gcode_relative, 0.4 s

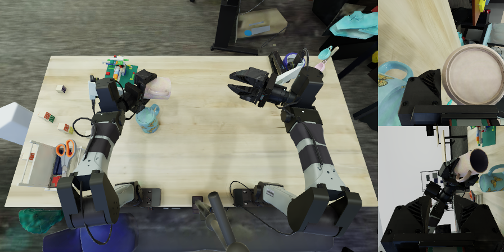R 349 -103 320, 43 90 -10, -6 -8 -99, 37. L 410 191 190, 75 -47 -46, 35 -32 88, 89. Camera -14 35 863, 36 0 -93, 0 -100 0

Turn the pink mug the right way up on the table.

T1 G91 G1 X0.0 Y0.0 Z1.2 A-0.2 B0.0 C0.1 S35.6
T2 G91 G1 X-10.6 Y-97.2 Z29.4 A-15.0 B-9.0 C-13.8 S70.0
